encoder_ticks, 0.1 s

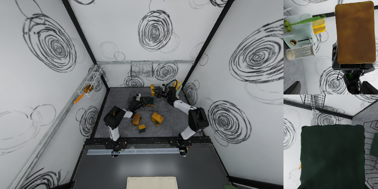R joints 15 95 61 28 -48 72, 415 -63 279, 44 89 -8, 17 -17 -97, 53. L joints -32 105 42 72 28 -85, 358 -13 220, 50 -86 13, -20 3 98, 85. Camera -129 65 889, 64 -1 -77, -2 -100 0
2213,3129,2739,2363,1498,2870,53,1682,3244,2522,2862,2365,1080,85

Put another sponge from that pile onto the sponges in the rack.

2243,3180,2843,2175,1566,2814,19,1693,3189,2509,2800,2323,1089,85
